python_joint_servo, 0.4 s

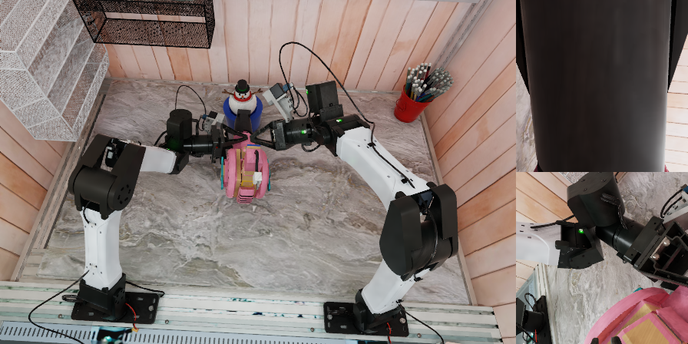R joints 21 101 82 -25 -55 7, 365 -17 232, 8 91 -40, 66 -35 -66, 7. L joints -16 125 66 39 60 -73, 438 26 99, 20 -96 -17, 5 -17 98, 60. Camera -91 -30 853, 50 1 -86, 4 -100 2
right.servo_j([0.369, 1.767, 1.435, -0.444, -0.966, 0.126])
right.gripper.move(0.007)
left.servo_j([-0.276, 2.176, 1.158, 0.675, 1.054, -1.279])
left.gripper.move(0.060)

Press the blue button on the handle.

right.servo_j([0.374, 1.742, 1.442, -0.509, -0.976, 0.118])
left.servo_j([-0.278, 2.176, 1.166, 0.659, 1.070, -1.270])
left.gripper.move(0.047)
